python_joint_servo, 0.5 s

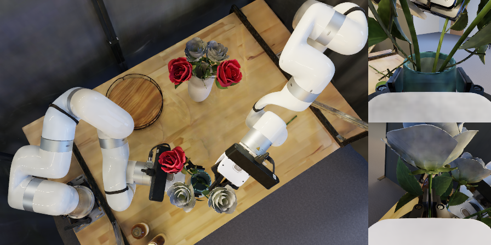R joints 212 -30 -188 61 16 -44 -30, -251 119 277, -25 93 -26, 87 34 37, 4. L joints 47 67 -49 20 41 -76 54, -204 123 183, -65 -76 -3, -76 65 0, 78. Camera -252 230 1258, 23 -15 -96, -55 -84 0
right.servo_j([3.705, -0.521, -3.273, 1.071, 0.278, -0.766, -0.516])
right.gripper.move(0.004)
left.servo_j([0.823, 1.168, -0.857, 0.346, 0.713, -1.335, 0.938])
left.gripper.move(0.078)

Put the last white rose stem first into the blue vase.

right.servo_j([3.681, -0.559, -3.265, 1.070, 0.246, -0.801, -0.491])
right.gripper.move(0.000)
left.gripper.move(0.066)
